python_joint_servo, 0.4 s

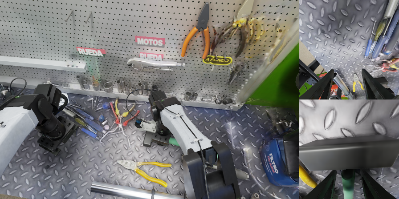R joints 26 135 107 -64 0 -54, 399 -38 14, -3 -1 -100, 98 -17 -3, 56. L joints 12 98 78 -71 0 -59, 298 296 122, -2 0 -100, 95 -32 -2, 65. Camera 131 -21 724, 54 7 -84, 13 -99 0
right.servo_j([0.447, 2.351, 1.863, -1.115, -0.004, -0.951])
right.gripper.move(0.056)
left.servo_j([0.216, 1.711, 1.368, -1.240, -0.001, -1.033])
left.gripper.move(0.065)

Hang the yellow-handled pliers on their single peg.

right.servo_j([0.453, 2.320, 1.907, -1.183, 0.008, -0.945])
left.gripper.move(0.066)
